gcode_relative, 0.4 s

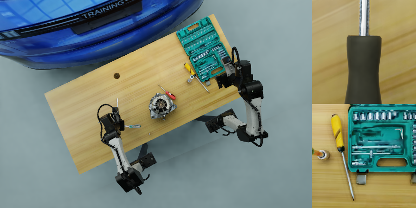R 269 -361 317, 47 -2 -88, -2 -100 2, 94. L 325 293 86, 27 -10 -96, -45 -89 -3, 28. Camera 264 58 1376, 3 -2 -100, -47 -88 1

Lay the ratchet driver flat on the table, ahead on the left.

T2 G91 G1 X36.6 Y23.9 Z3.7 A-0.2 B0.1 C1.7 S0.0
